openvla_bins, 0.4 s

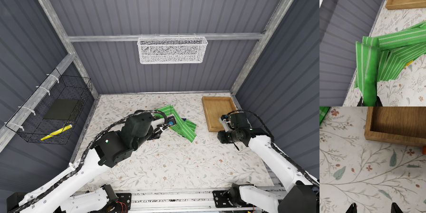R 355 174 751, -4 26 97, 99 -8 6, 37. L -8 52 561, 43 -32 84, 39 91 14, 12. Camera 794, -1 -64 -77

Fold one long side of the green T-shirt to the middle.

128 128 128 128 128 128 103 111 82 112 161 111 111 0
